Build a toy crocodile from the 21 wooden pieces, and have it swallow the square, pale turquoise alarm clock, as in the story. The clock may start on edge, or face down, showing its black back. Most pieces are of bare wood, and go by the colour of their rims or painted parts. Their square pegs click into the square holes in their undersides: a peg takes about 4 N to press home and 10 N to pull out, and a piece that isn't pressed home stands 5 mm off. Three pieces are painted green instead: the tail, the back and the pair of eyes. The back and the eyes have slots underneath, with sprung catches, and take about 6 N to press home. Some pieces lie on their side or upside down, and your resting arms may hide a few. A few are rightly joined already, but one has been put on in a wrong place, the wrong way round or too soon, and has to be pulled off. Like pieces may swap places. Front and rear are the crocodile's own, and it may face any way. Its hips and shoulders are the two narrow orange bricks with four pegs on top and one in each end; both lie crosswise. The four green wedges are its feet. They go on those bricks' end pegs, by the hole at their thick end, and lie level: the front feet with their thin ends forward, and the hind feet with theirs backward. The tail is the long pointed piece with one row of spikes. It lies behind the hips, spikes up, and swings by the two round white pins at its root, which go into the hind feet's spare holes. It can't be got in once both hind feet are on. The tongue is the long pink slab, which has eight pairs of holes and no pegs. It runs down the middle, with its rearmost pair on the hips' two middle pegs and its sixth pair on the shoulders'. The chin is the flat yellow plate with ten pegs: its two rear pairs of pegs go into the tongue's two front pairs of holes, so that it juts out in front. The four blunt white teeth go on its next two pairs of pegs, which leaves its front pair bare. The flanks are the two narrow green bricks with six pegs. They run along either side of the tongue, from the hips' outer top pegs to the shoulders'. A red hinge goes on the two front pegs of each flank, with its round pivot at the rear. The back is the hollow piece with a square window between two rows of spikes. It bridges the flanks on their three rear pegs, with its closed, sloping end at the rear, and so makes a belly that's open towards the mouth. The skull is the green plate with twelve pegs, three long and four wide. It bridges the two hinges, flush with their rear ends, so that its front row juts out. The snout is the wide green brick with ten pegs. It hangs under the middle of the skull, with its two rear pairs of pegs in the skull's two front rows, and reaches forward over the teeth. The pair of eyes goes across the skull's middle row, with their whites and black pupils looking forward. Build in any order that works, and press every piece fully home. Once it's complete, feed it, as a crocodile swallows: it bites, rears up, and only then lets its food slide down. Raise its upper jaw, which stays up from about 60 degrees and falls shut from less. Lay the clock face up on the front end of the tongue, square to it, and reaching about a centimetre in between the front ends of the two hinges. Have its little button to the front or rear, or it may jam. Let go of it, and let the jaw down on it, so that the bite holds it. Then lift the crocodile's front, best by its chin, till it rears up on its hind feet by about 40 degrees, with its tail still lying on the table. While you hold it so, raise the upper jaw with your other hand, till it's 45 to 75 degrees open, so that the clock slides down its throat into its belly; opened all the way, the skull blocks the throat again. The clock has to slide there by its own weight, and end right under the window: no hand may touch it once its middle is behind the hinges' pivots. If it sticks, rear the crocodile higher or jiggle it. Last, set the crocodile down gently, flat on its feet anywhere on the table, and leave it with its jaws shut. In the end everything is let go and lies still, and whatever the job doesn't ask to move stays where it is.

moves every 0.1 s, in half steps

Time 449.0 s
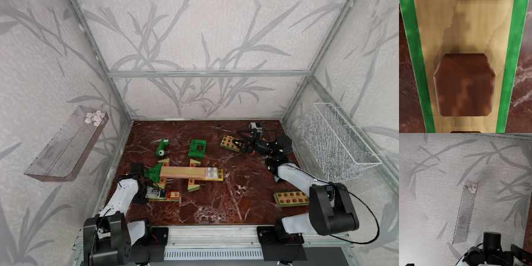C550 R539643369408489538493599513080 L428714321492600506500506400031

L508516483487500493490
L508514485489500493490
L507508489493500494490
L508504494
L505502495
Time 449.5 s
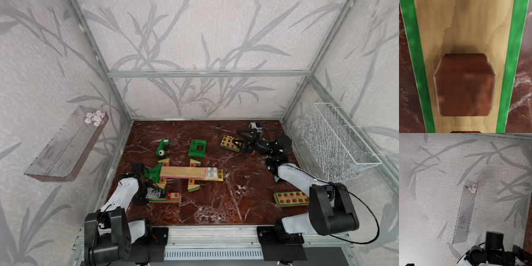C550 R539643369408489538493599513080 L428716320494600502500502400031

L505500495
L503500495
L501500496
hold
hold
